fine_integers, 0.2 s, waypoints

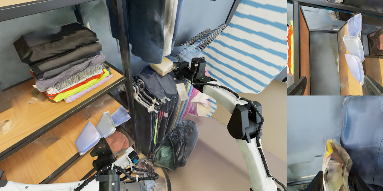R 680 -157 222, 86 45 -23, -20 -11 -97, 48. L 190 194 192, 94 21 -29, -25 -18 -95, 94. Camera -4 51 727, 66 -1 -75, -2 -100 0
68038,-15705,22165,-16043,9598,-7732,4837,19026,19356,19214,-16265,11465,-9990,9360

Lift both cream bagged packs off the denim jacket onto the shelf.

67477,-16733,22434,-16040,9594,-7735,4810,19026,19425,19219,-16269,11479,-9999,9395
